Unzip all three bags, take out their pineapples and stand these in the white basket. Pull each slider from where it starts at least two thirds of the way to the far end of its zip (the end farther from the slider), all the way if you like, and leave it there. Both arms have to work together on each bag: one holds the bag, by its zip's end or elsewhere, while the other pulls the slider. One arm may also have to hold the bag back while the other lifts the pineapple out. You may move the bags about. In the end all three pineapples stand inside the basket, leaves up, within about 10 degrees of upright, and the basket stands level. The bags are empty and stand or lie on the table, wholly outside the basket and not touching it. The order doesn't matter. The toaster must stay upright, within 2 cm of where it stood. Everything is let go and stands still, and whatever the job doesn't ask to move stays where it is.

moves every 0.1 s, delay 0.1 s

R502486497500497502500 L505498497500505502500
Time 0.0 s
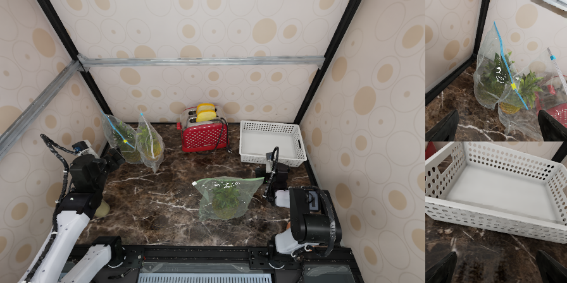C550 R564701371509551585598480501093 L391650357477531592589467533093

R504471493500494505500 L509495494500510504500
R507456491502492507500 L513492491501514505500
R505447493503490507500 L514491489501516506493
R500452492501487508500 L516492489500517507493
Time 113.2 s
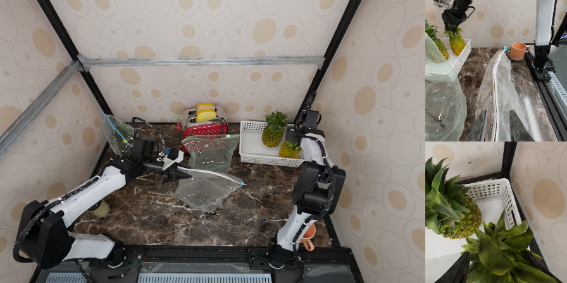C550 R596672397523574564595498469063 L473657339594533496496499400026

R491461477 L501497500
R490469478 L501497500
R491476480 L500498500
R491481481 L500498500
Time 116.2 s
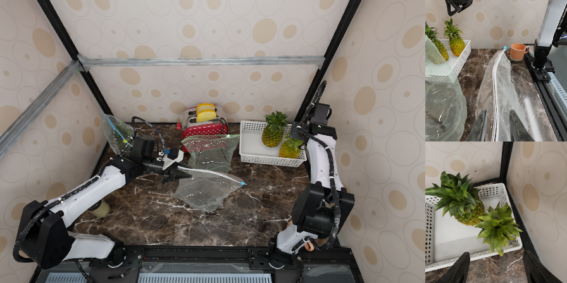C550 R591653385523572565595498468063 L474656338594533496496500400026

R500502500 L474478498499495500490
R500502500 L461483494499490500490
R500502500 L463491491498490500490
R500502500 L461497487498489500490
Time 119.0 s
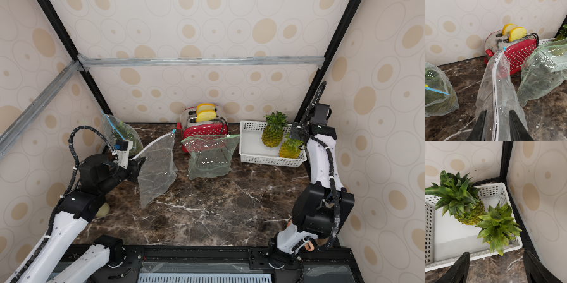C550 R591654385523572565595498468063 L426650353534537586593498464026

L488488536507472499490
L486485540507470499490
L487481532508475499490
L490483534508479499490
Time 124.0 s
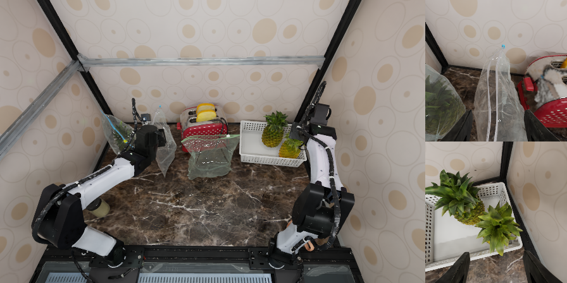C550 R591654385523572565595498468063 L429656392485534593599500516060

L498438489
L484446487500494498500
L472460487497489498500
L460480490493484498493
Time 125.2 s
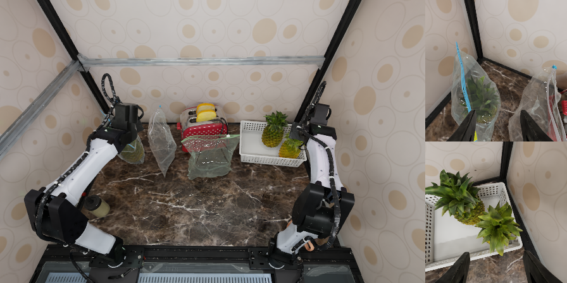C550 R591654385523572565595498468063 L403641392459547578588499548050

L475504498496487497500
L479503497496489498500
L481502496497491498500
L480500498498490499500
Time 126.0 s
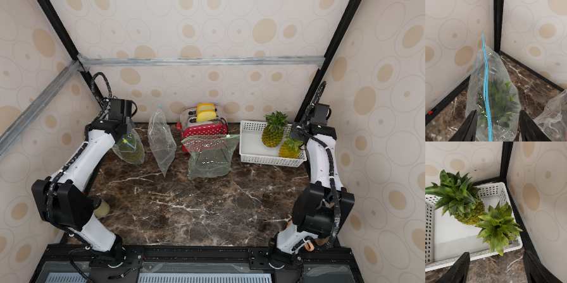C550 R591654385523572565595498468063 L391646393448555565578498563049

L487498498499493500500
L486498498499493500500
L489497498499495500500
L492495498499496501500
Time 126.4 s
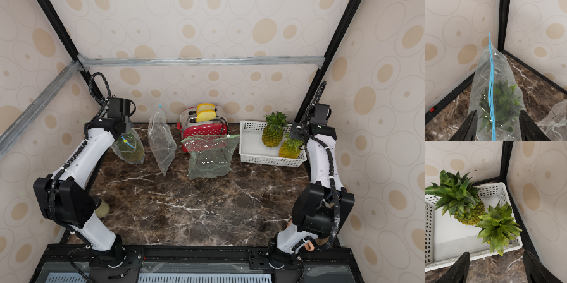C550 R591654385523572565595498468063 L388647393446557563575498566049

L495495498500497501500
L496494498500497501500
L496495498500497501500
L496495498500497501500
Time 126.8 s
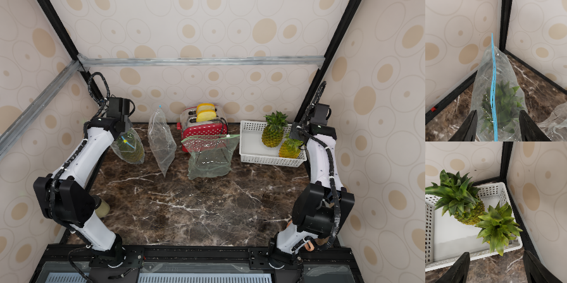C550 R591654385523572565595498468063 L388647393446557562574498567049

L497495498
L497497498
L498499499
hold
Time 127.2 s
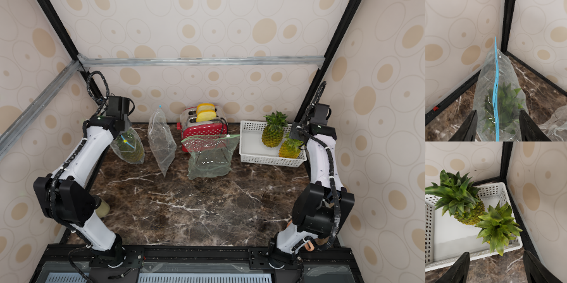C550 R591654385523572565595498468063 L387646393444557561573499568049

hold
hold
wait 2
L496508504500500500494
L492517508500500500494
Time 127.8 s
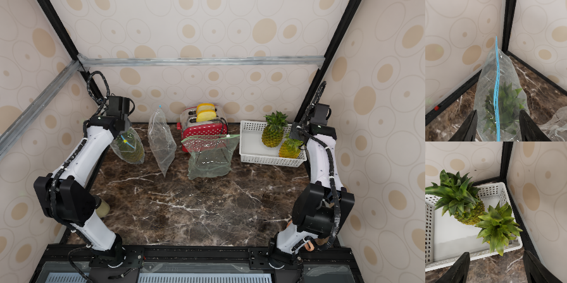C550 R591654385523572565595498468063 L387646393444557560573499569048

L489525511500501500493
L489533513
L491536515499503500493
L493532516500503499495
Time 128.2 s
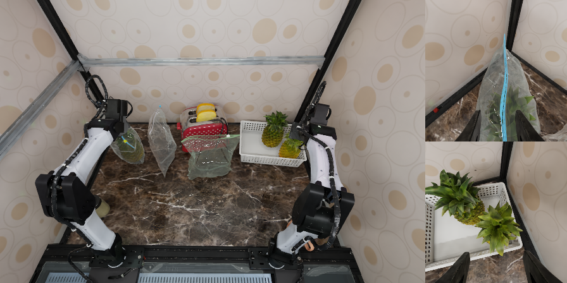C550 R591654385523572565595498468063 L382652395442556558571500571039

L498523513501504499500
L501513510501504499480
L504507506501504499480
L504507504500503499489
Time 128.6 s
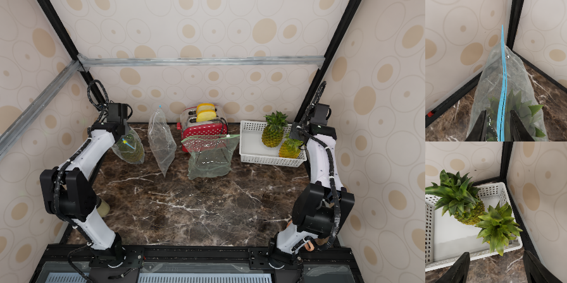C550 R591654385523572565595498468063 L380657398442556559571499571021

L504508502499503499500
L504508502499503499500
L503508501499503499500
L503507501499502499484
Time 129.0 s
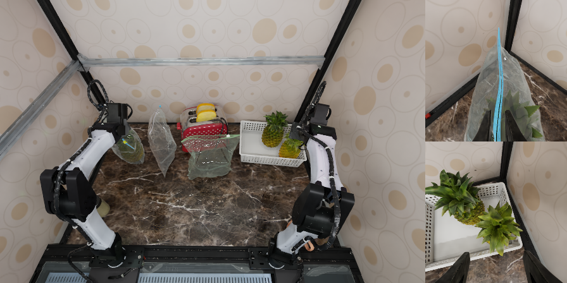C550 R591654385523572565595498468063 L380657399442555560572499570016

L502507499498502499484
L502507497497501499494
L502505498498501499495
L502504498498501499495
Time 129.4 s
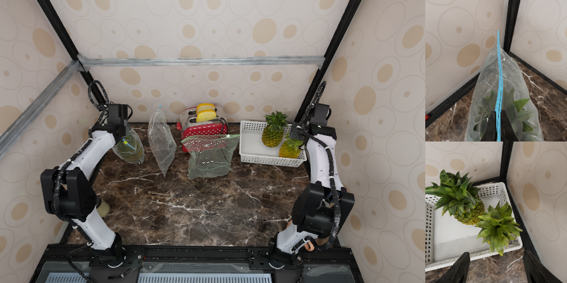C550 R591654385523572565595498468063 L380658399443555561572499569005

L501504498
L501503498
L502495497
L503487496
L503479495
L503472496
L502474498
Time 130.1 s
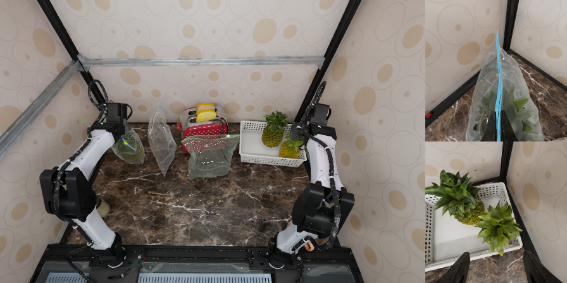C550 R591654385523572565595498468063 L381657398444558560573500568005

L502478500503499501495
L501484501503499501495
L501485501504499501495
L500484501504498501495
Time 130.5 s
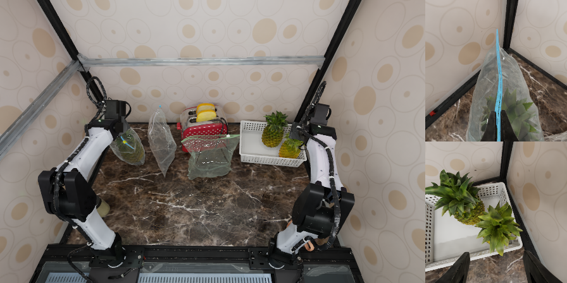C550 R591654385523572565595498468063 L381655397445559559574501568005

L500484502504498501495
L499485502504498501495
L498486503505498501495
L498487505506498501495
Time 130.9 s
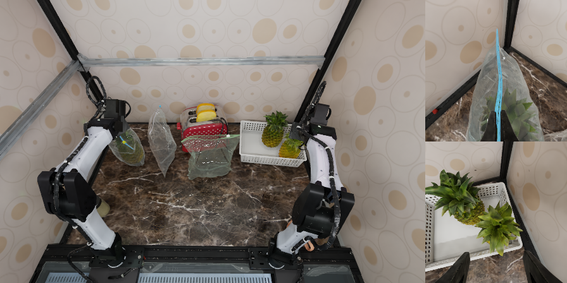C550 R591654385523572565595498468063 L381654396445560558573502568005

L498487505506499501495
L499488505505499501495
L498490504505499502495
L498492503504499502495
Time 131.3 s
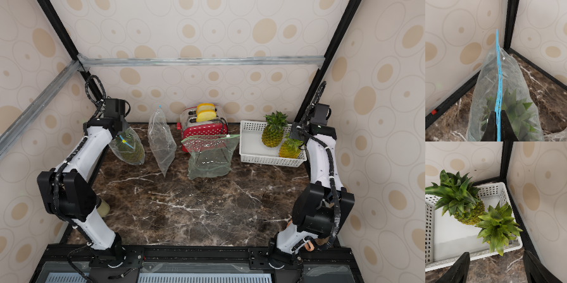C550 R591654385523572565595498468063 L381653397445559559573500568005

L499495502
L500498500
hold
hold
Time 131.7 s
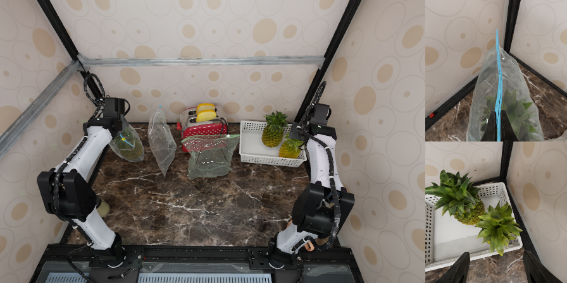C550 R591654385523572565595498468063 L380651398443556560572499569005

hold
L500501498
L500501498
L500501498
hold
L500501498
L500501498
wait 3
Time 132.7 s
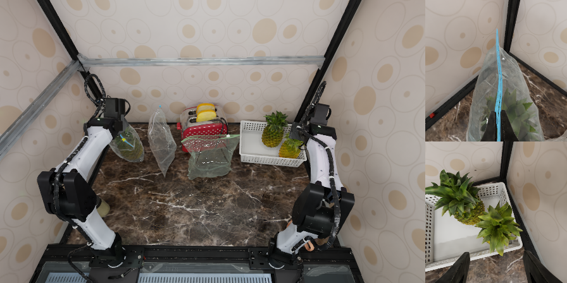C550 R591654385523572565595498468063 L380651398443556560572499569005

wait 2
L504499485500506499495
L507499470500511500495
L509498464500514499495
L511492466503517499495
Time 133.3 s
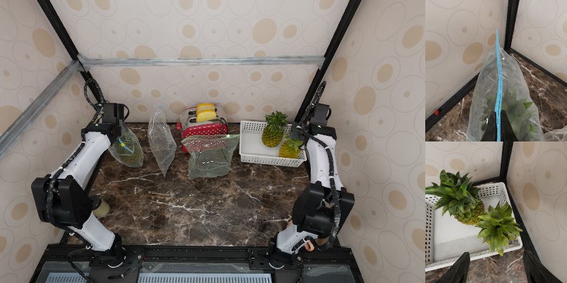C550 R591654385523572565595498468063 L381653390446558561576502565005

L513491471504519498495
L513497473503519498495
L513500472501520499495
L513501471501520499495
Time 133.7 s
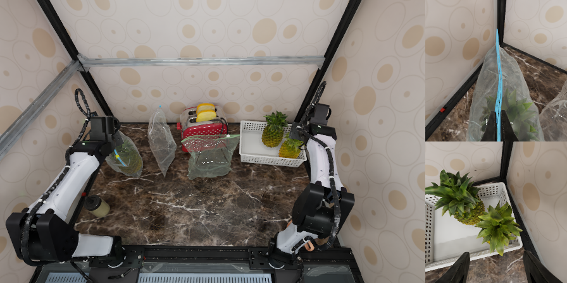C550 R591654385523572565595498468063 L384651377457557570585500552005

L514501474501519499495
L517500473501521498495
L520501472500523498495
L519504478499520498495
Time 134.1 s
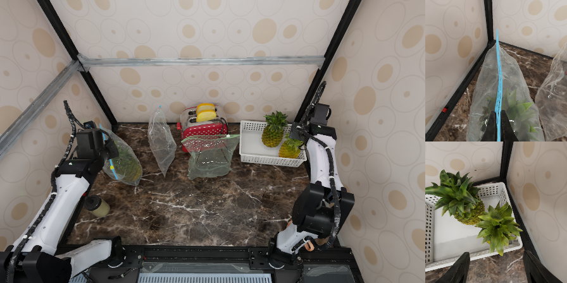C550 R591654385523572565595498468063 L387650365469555578593499537005

L521506478498523499495
L523507480497526499495
L526509477497529499495
L530507475497531498495
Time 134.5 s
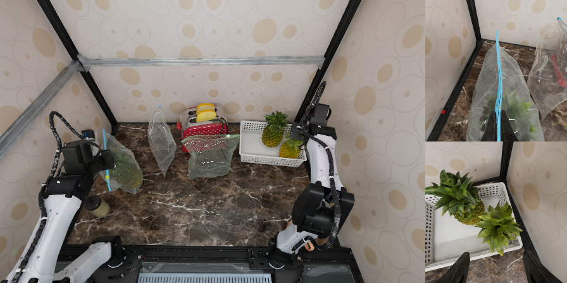C550 R591654385523572565595498468063 L390649355483554583598500520005

L534506476498533498495
L537507477497533497495
L540508479497534497495
L542508480497535497495
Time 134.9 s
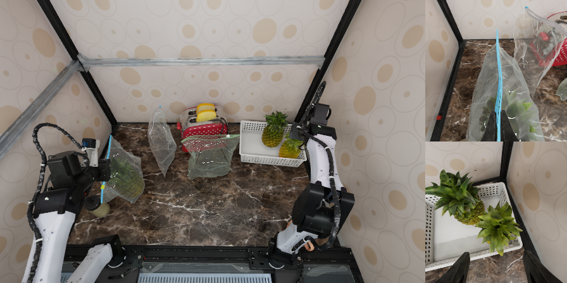C550 R591654385523572565595498468063 L396649347503554584600502495005

L544507481497535497495
L546506481498534496495
R491491492501494500500 L547503484498532496495
R481482484502488500500 L547501486499530495495
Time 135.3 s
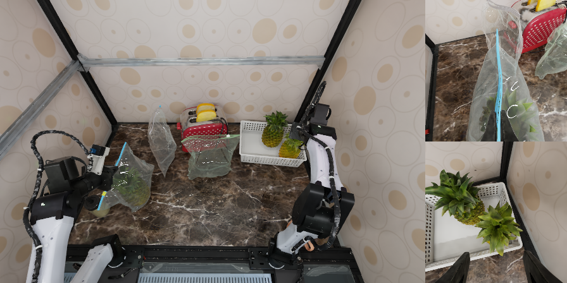C550 R591654385523572565595498468063 L405651341525556579595503468005

R477477479502486500500 L543499490499526495495
R471470473502483500500 L544498492499525495495
R468469470501481500500 L544497494499525495495
R468475472500481500500 L541496496499523495495
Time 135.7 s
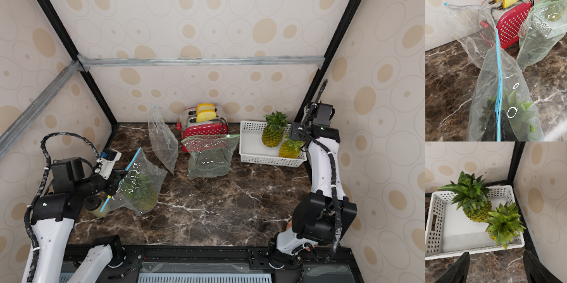C550 R586648381516570569598499479063 L416652337542557571585503447005

R466475471500479500494 L541496497499522495495
R463471471501478500494 L542495499499522495495
R465471472502480500500 L540493500500521495495
R462471471502478501500 L542490501501522495495
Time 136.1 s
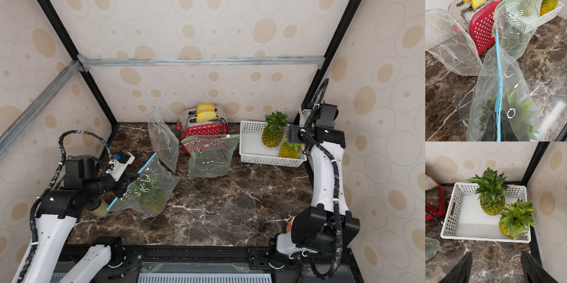C550 R578642374503570571600499497057 L427654335555559560572502431005

R460474469502476501500 L546489502501524494495
R467481474501480501500 L539486502502520494495
R465484474501479501500 L542486502502521494495
R464485474500478501500 L545488501501522494495
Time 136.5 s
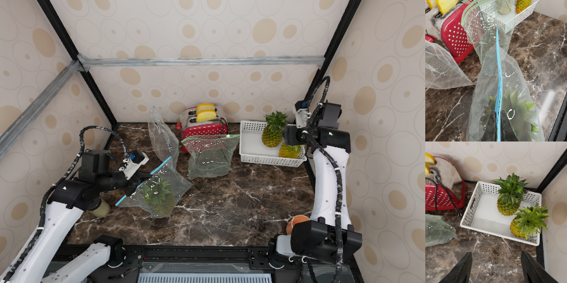C550 R569636369490569572599499515057 L437655335565559548558501419005

R469486477500480502500 L542488499500520494495
R469486476501480502494 L544489500500520494495
R468488475501480502494 L546489500500520494495
R467489474501480502500 L548490499499521495495
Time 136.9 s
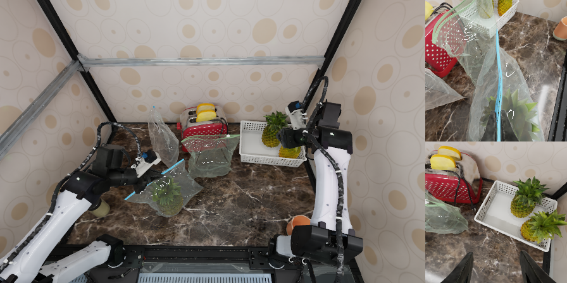C550 R562634365477569569595500532053 L448655335572559536544502410005

R465487474502479502500 L550491500499521495495
R464487473502479502500 L551492499499522495495
R466487474502480502500 L549492499499521494495
R466488473502479502500 L550493498498522494495
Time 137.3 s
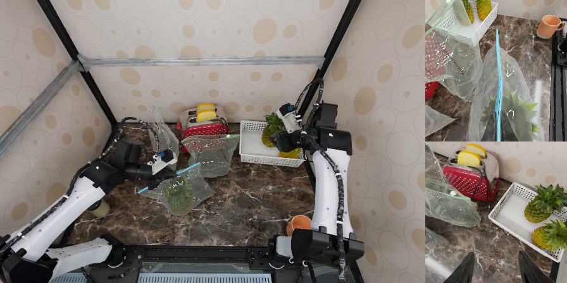C550 R553633361464568564588501548052 L462655336577560523526502404005

R466488472502479503500 L551494498497522495495
R467489473502480503500 L550494497497522495495
R466488472502479503495 L547497496497521495495
R467487472502480503495 L540499494497519495495
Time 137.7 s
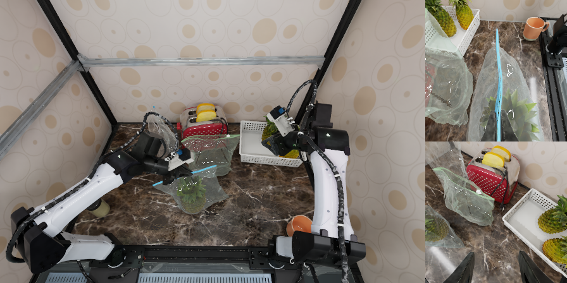C550 R544632357453567557577501563051 L476655337580560509509503400005

R470487473501481503500 L535501494496518496495
R477490477501485503500 L527501494495514496495
R480492479500487503500 L518505494495510496495
R482494481499489503500 L511508492494508497495
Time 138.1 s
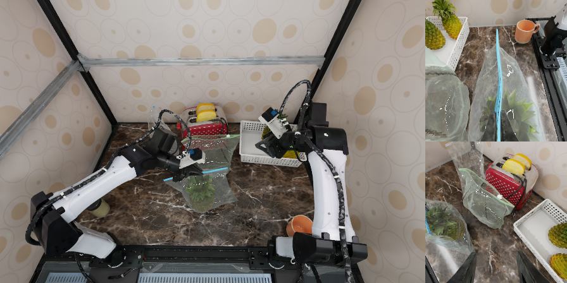C550 R537629353444565551567500574047 L484655337581559500498504400005

R482494481499489503500 L509510492494507497495
R484493483499490503500 L509512493494506497495
R486494484499491502500 L509513493493506497495
R486494484499491502500 L508515492493506498495
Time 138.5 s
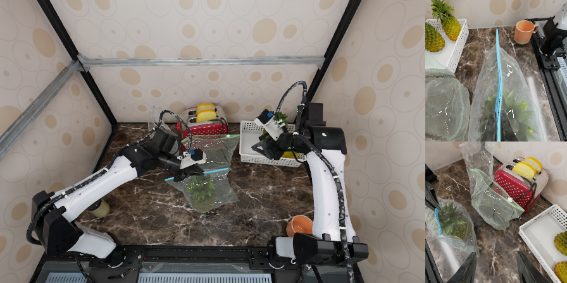C550 R533628351440565547561499580047 L485656337581558500496505400005

R486496485498491503500 L508514492493506498495
R487497486498492503500 L508515492493506498495
R490497488498494503500 L508513492493506498495
R493497489498495503500 L508511492493506498495
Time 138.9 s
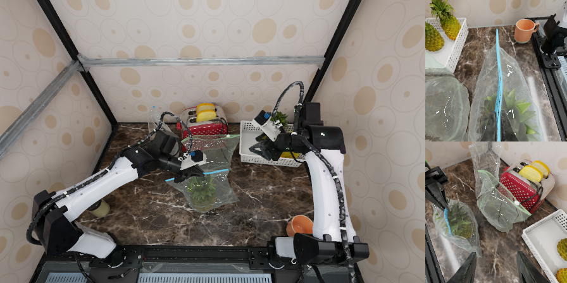C550 R530628349437564543556499583047 L485657337581558500496505400005

R495497490498496503500 L508510492493506498495
R495497490497497502500 L507510492493506498495
R495497491497497502500 L507510492493506498495
R496497491497497502500 L507510492493506498495
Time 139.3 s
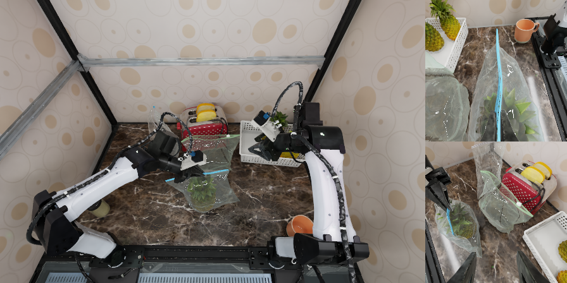C550 R530628349436564543555499584047 L485657337581558500496505400005

R496498492498497502500 L507509492493505498495
R497499494 L505508493493504499495
R498500497 L503506493494503499495
L501503493495502500495
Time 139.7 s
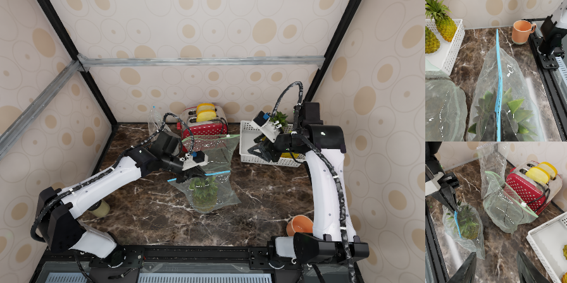C550 R529627347434564540553501585047 L487659337582557496493503400005

L500503494496501500495
L499503496497500501495
L498503497
L498503498
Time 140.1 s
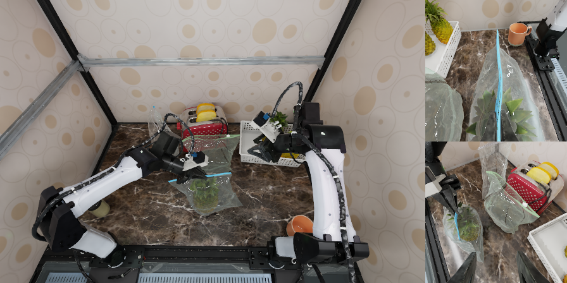C550 R529627346434564539552502585047 L488659336583555493491502400005

L498503499
L498502499
L497503499
L497502499
L497502499
L498502500
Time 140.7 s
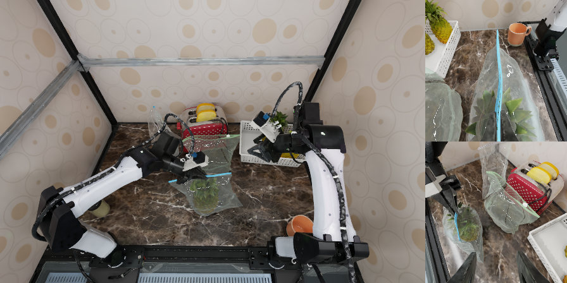C550 R529627346434564539552502585047 L488659335583555493491501400005

L498502500
L498502500
L498501500
hold
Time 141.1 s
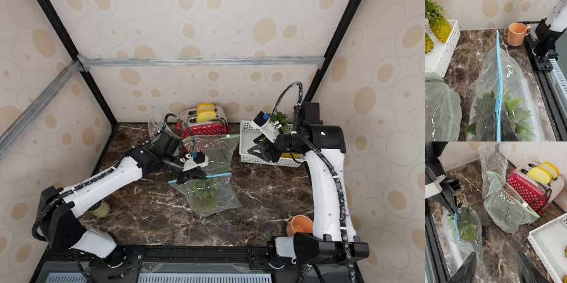C550 R529627346434564539552502585047 L487659335583556492491500400005

hold
hold
hold
hold
L499500501501500500533
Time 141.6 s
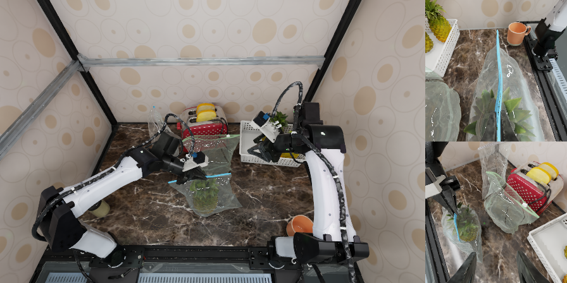C550 R529627347434564539552502585047 L487660335583556492491499400005

L499500501501500500533
L500499502502500500523
L504492506505500497500
L504490507506500497500
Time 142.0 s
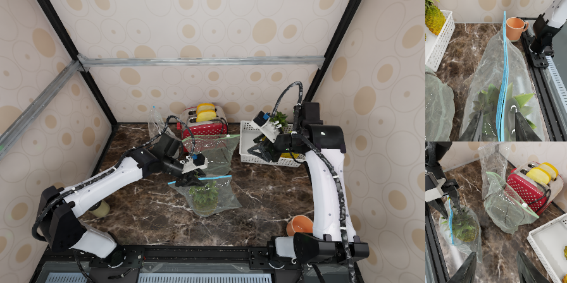C550 R529627347434564539552501585047 L486662333581558490491494401036

L504490507505500497500
R487504494499496499500 L499483507505500497507
R473508489499492497500 L493476507505500497507
R468511487498490496500 L490473506504500497500
R468515486497491496500 L480480503502501494500
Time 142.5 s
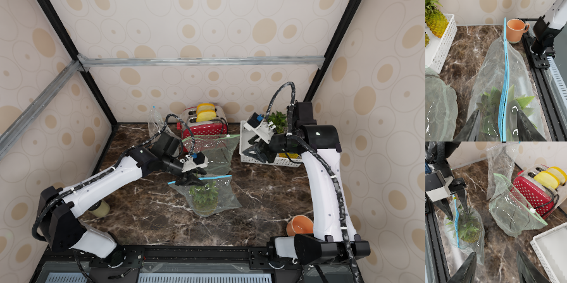C550 R522628345431564534545500589047 L486660334581558491491497400043

R470516487497492495500 L472488499501501491500
R471516488497493495500 L471494496500502489500
R470515490498492495500 L469502493499503486500
R469517493497492495500 L470504494499505484500
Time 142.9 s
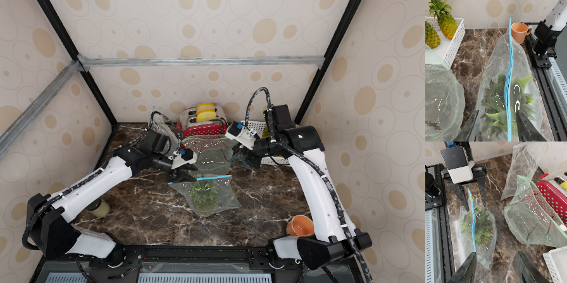C550 R510631339430567523531501595047 L477657337585553495495499400043

R471518495497493494500 L472504494500505484500
R468522499496495494500 L472501494501505482500
R467523501497496494500 L472500493502506481500
R468522502498498495500 L472499493502506481500
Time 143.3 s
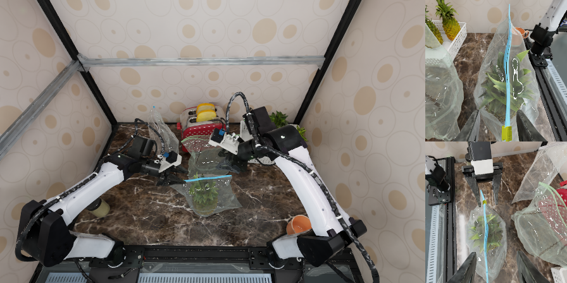C550 R498634336430570513519501598047 L466662337590543494496496400043

R467524505498498494500 L471500493503506481500
R466524507498498494500 L470502491502506480500
R468523508498498495500 L471504490500506482500
R469522508500500496500 L483503489498505486500
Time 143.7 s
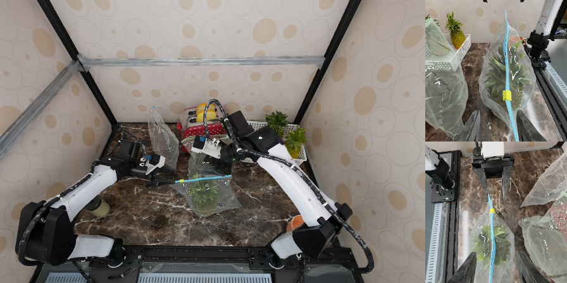C550 R486641335433574505511503599047 L456664338595529495495501400043

R473518508501501498500 L493500488498505490500
R476516508 L499494489499504492500
R483517509500502498500 L500494491497503493500
R487520509499503497500 L500495494496501494500
